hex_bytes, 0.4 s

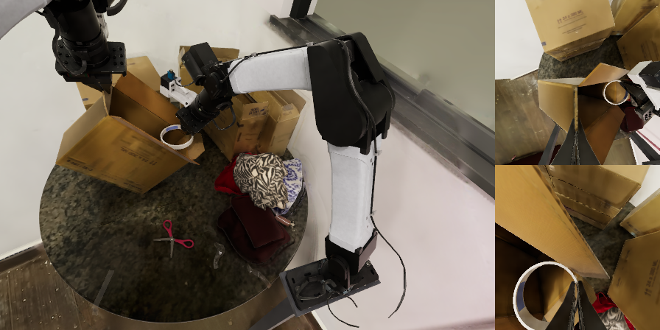R -88 478 512, -44 86 26, 52 1 86, 6. L -230 334 442, -8 95 31, 97 1 24, 2. Camera 673, 13 76 64, 99 -16 0

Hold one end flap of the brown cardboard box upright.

7F67BF88E800800800FD5800800800800800800FFF
